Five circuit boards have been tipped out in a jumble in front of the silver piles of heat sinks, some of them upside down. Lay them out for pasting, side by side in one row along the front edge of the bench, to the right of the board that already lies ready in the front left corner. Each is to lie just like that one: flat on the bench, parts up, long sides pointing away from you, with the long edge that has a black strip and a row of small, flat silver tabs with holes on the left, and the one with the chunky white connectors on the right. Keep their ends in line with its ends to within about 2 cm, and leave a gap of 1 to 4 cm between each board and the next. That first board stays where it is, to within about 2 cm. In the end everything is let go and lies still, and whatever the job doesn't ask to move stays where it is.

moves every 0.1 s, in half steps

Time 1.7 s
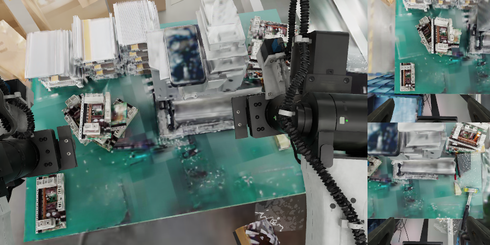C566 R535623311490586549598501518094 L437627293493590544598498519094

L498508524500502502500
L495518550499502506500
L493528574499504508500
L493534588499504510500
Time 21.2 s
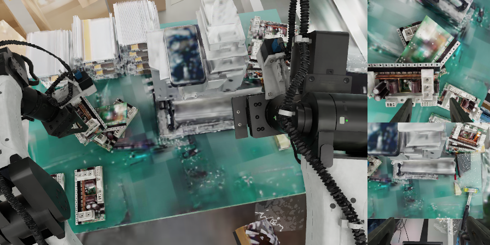C566 R535623311490586549598501518094 L436669324541590510561481423048

L505534511503498506500
L505526513505498507500
L505522513505500507500
L505516511505500507500
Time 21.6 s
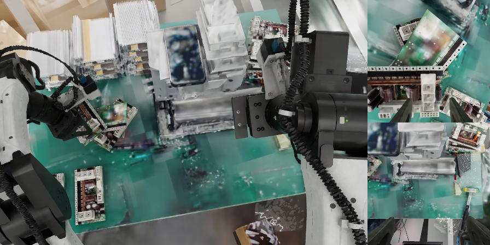C566 R535623311490586549598501518094 L437673324541590510561481423048

L505516511505500507500
L505518507503498506500
L505516507503498506500
L503510508505498507500
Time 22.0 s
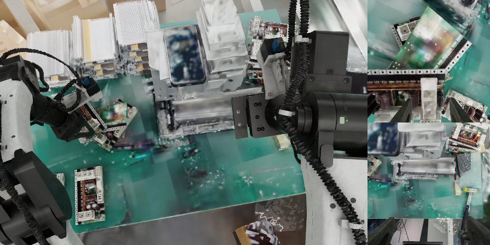C566 R535623311490586549598501518094 L438676325541590510561480423048

L501506508505498507500
L501502506505498507500
L501500506503498506500
L501498506503498506500
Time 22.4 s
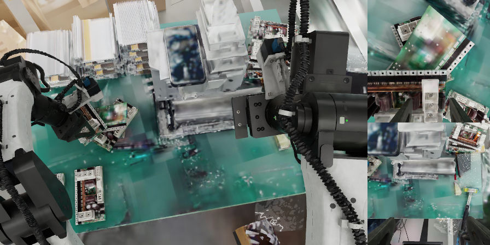C566 R535623311490586549598501518094 L438676325541591510561481423048

L501498506503500506500
L502500504503500506500
L502498504504500504500
L502498504504500504460
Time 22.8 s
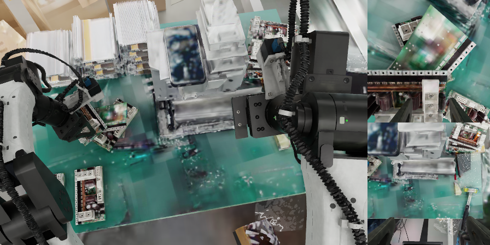C566 R535623311490586549598501518094 L437677325539591511562483423038

L502498504504502502460
L504496498500502500473
L500496496500500498485
L500496496500500498485
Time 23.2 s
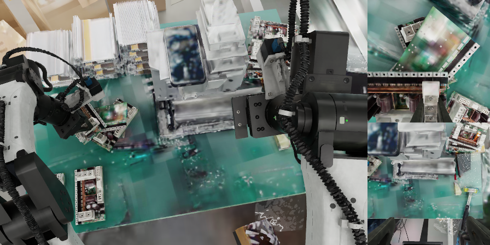C566 R535623311490586549598501518094 L438677326538592512562484423016

L500496496500500498485
L500496496
L502496496
L502496496
L500496496
L500496496
L500496496
L502496496
L500496496
L502496498
L502498498
L502498498
hold
L502498498
L504498498
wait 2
L498482498
L496466500
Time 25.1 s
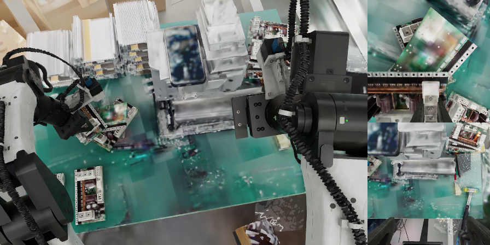C566 R535623311490586549598501518094 L438676325540591511562483423016

L492442499
L487420507
L483406504503488512490
L487406491498472518490
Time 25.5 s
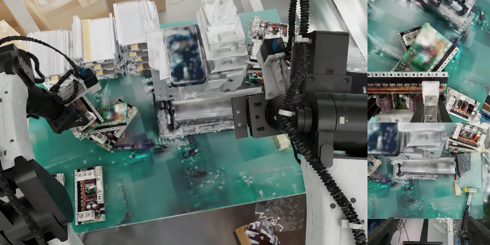C566 R535623311490586549598501518094 L438665325539591512563483424016

L490428481492458523490
L488438483491450527490
L489462493491446529490
L490488497487444529490
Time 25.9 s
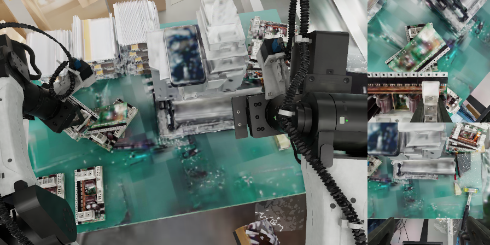C566 R535623311490586549598501518094 L440655320530594515579485440015

L488510499485442527490
L483518504487440527490
L481516508491440527490
L481508510495438530490
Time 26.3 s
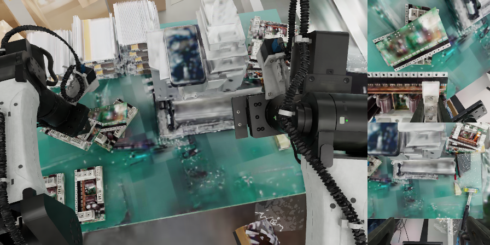C566 R535623311490586549598501518094 L442658316521597507592483464015

L481502508497438528490
L483500504495438528490
L484496500495438526490
L488496497494438523490
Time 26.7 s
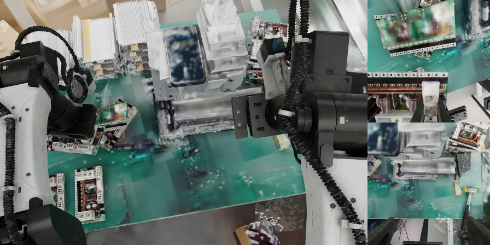C566 R535623311490586549598501518094 L445658312514599505599487490015

L491496489494438522490
L494496481492438521490
L499498474490438519490
L501500472490438519490
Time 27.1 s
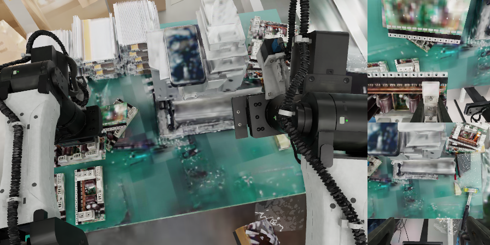C566 R535623311490586549598501518094 L448658308511599501598489518015

L501504470490436519490
L501508470490436519490
L501510472492436519490
L500514476494436522490
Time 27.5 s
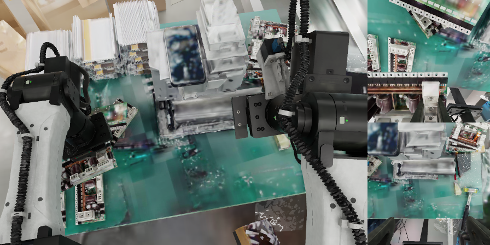C566 R535623311490586549598501518094 L453659301510599497589493545015

L500518482494436522490
L499522488498436524490
L496526498500436524490
L493530505501438526490
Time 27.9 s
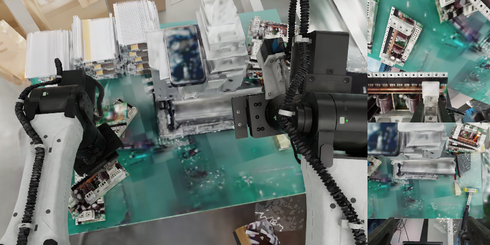C566 R535623311490586549598501518094 L457662295508599491573500568015

L490528517505438527490
L490530523507438527490
L488530525509436529490
L487530527509436529490
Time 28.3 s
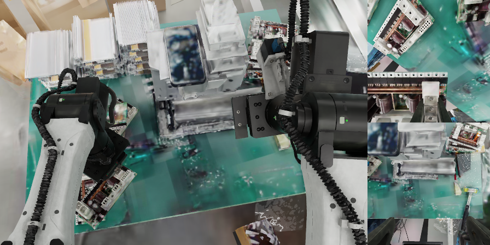C566 R535623311490586549598501518094 L460667293505599490552506585015

L485530529511436531490
L483528530513438531490
L483532532513438531490
L480532536515438532490
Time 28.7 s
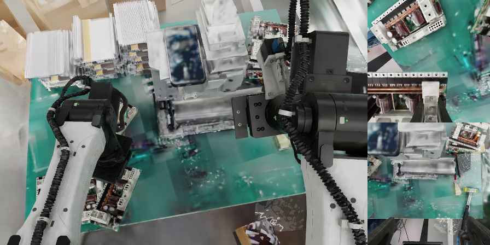C566 R535623311490586549598501518094 L461671294501600490526509596015

L478538542517438532490
L477542550517438532490
L474546556517444532490
L472546560513452529490
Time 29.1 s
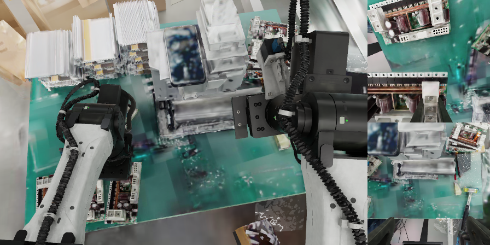C566 R535623311490586549598501518094 L462675297496600495499505600016

L472548556509462527490
L471546549508468525490
L474534544510476523490
L476532538508484523490
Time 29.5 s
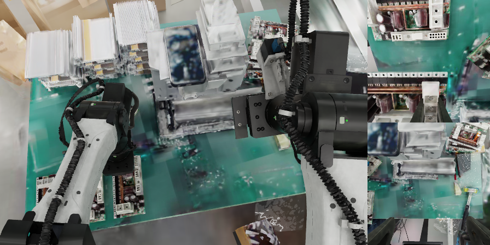C566 R535623311490586549598501518094 L461679301493600496484503599016

L477534530506492521490
L477540526502494518490
L476542522502496518490
L478540524502496518490
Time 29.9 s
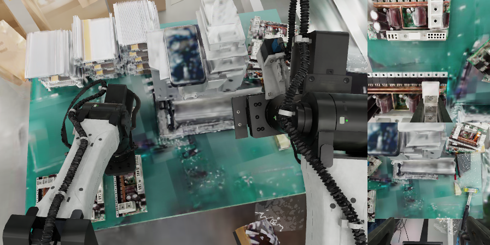C566 R535623311490586549598501518094 L461681301492600496482502598016

L478532524502498518490
L478526524502498518490
L478524522502498518490
L476522522502498518490
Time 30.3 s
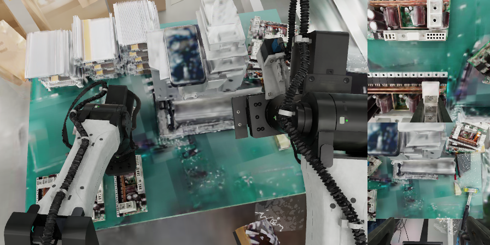C566 R535623311490586549598501518094 L461682302492600496482502598016

L478522520502498518490
L478522520502498518490
L478518516500498516490
L483510512503498512490
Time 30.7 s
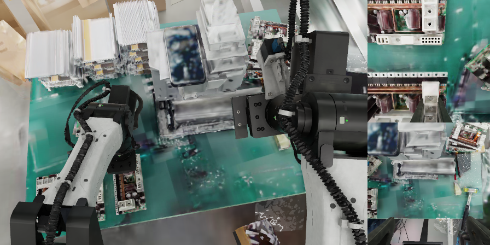C566 R535623311490586549598501518094 L460685303487599496481501598016

L487502507501500508490
L491498505
L496498500
hold
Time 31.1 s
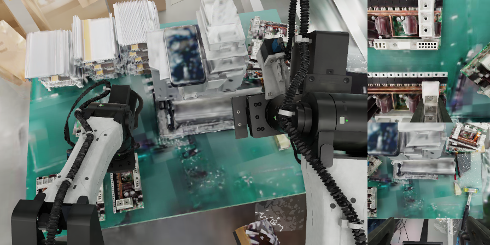C566 R535623311490586549598501518094 L458685304484599497481500598015

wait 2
L498512496
L495524491
L495528491
L497530494
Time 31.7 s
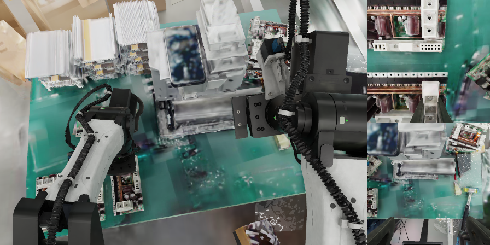C566 R535623311490586549598501518094 L458688303484599496481501598015

L498526500
L500524502
L498518500
L498518500
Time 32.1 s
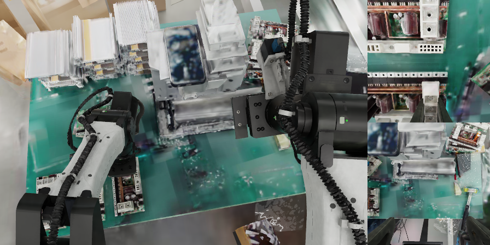C566 R535623311490586549598501518094 L458691303484599497481500598015

L498520500
L498520498
L498518498
L498514500
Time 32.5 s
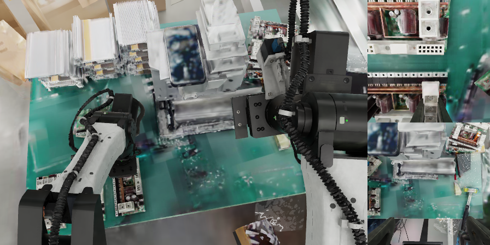C566 R535623311490586549598501518094 L458693303484599497481500598015

L498510500
L498508498
L498506496
L499506494
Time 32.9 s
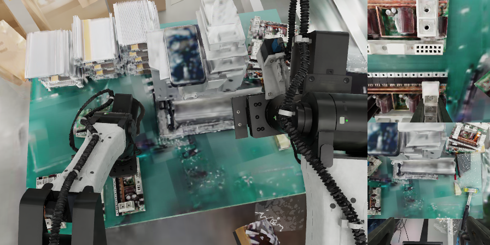C566 R535623311490586549598501518094 L458694303484599497481500598015

L498504496
hold
hold
hold
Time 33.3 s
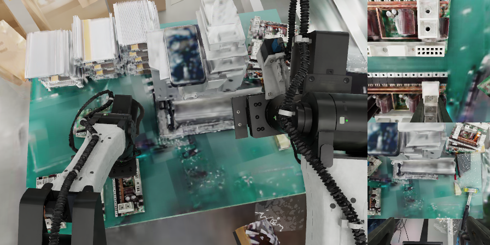C566 R535623311490586549598501518094 L458694303484599497482500598016

hold
hold
L502500498502498500528
L502500498502498500528
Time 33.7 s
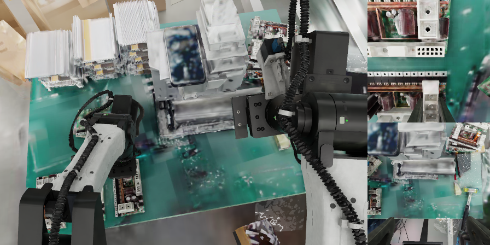C566 R535623311490586549598501518094 L458694303484599497482501598031

L502500500502498500522
L502498504
L502496504
L502498504
L502484502
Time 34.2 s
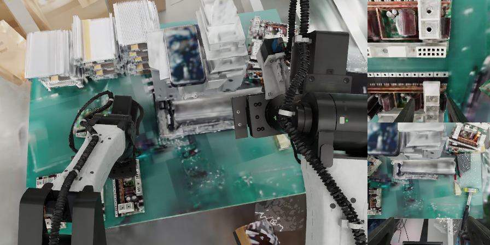C566 R535623311490586549598501518094 L458694303484599497482500598042

L502470502
L500450502
L500430502
L495386508508500505540
L491356509511502511540
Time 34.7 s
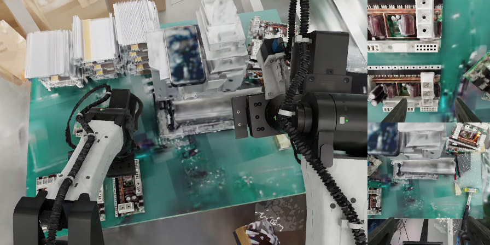C566 R535623311490586549598501518094 L458686305484599500482497598071

L476360520510504517532
L459378526504504522513
L447420533495506528507
L436450540489508529500
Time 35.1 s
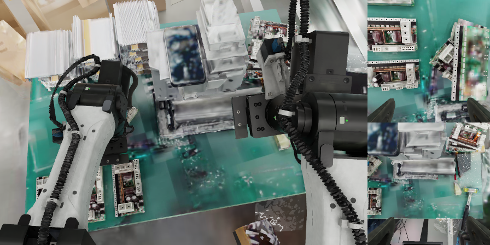C566 R535623311490586549598501518094 L454667313476597510483486598093

L443482529484508525500
L441500532482508524500
L440502542484510525500
L443498545488510523500
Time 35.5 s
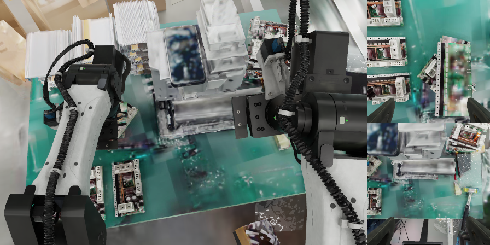C566 R535623311490586549598501518094 L446667320467594505486490599093

L443506545488510523500
L448510537488508521500
L452512537490508519500
L459512530490508517500
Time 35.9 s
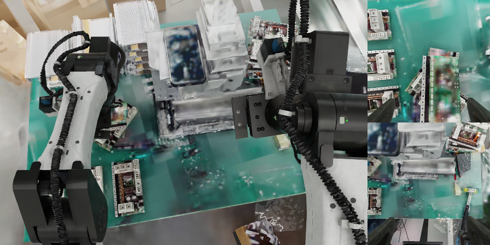C566 R535623311490586549598501518094 L440670327461592503489492599093

L465512525490506515500
L471510525495506514500
L474510524495504512500
L476510522495504510500
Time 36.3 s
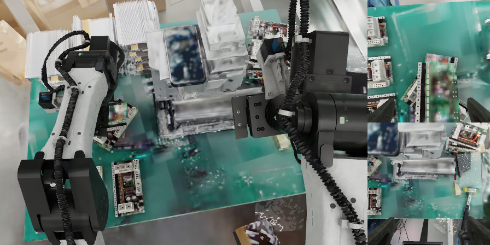C566 R535623311490586549598501518094 L437672329457590501491495599093

L476508524497504510500
L478508522497504510500
L478508524499504510500
L480508524499504510500
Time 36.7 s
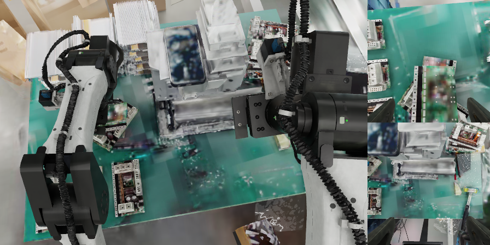C566 R535623311490586549598501518094 L436674330456590500492496600093

L480504520499502508500
L482500518501502508500
L484498517501502506500
L486498515501502506500
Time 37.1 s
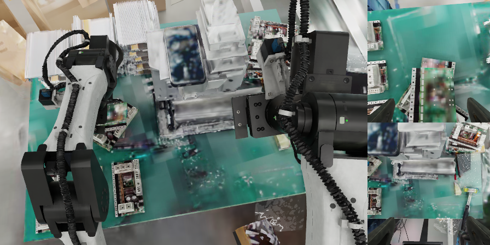C566 R535623311490586549598501518094 L435674331455589500492496600093

L486498515501502506500
L489500511499502506500
L493500507
L496500504
